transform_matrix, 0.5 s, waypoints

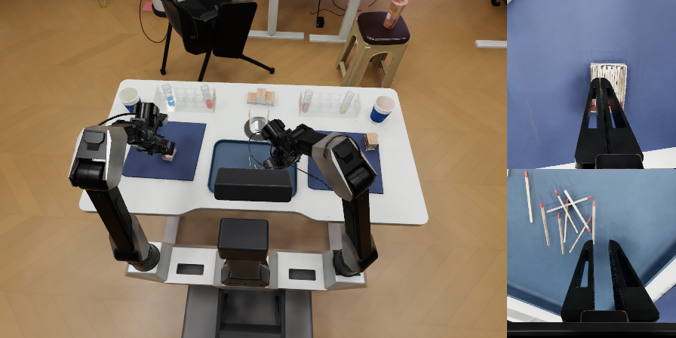R 298 -98 30, 21 12 -97, 48 -88 0, 14. L 357 299 39, 41 -9 -91, -23 -97 0, 0. Camera -177 -21 909, 47 1 -88, 2 -100 1
right matrix: 0.855 0.476 0.206 0.298 0.462 -0.879 0.116 -0.098 0.237 -0.004 -0.972 0.030; gripper: 0.014
left matrix: 0.881 -0.229 0.414 0.357 -0.209 -0.973 -0.095 0.299 0.425 -0.003 -0.905 0.039; gripper: 0.000

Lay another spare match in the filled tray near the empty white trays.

right matrix: 0.856 0.476 0.203 0.296 0.462 -0.879 0.115 -0.097 0.233 -0.005 -0.972 0.012; gripper: 0.000
left matrix: 0.886 -0.229 0.404 0.357 -0.208 -0.973 -0.094 0.299 0.415 -0.001 -0.910 0.033; gripper: 0.006
